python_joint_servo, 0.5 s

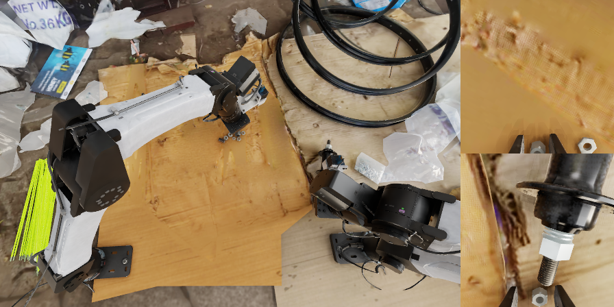R joints 53 62 26 -47 12 57, 125 -254 13, 24 -3 -97, -10 -100 1, 32. L joints -46 139 117 -49 0 15, 381 -34 15, 22 -24 -95, -87 -49 -8, 22. Camera 76 7 547, 35 -2 -94, -5 -100 1
right.servo_j([0.923, 1.089, 0.458, -0.818, 0.213, 1.001])
right.gripper.move(0.032)
left.servo_j([-0.801, 2.424, 2.043, -0.861, 0.009, 0.269])
left.gripper.move(0.022)

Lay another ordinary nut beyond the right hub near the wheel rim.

left.servo_j([-0.803, 2.428, 2.030, -0.854, 0.006, 0.269])
left.gripper.move(0.000)
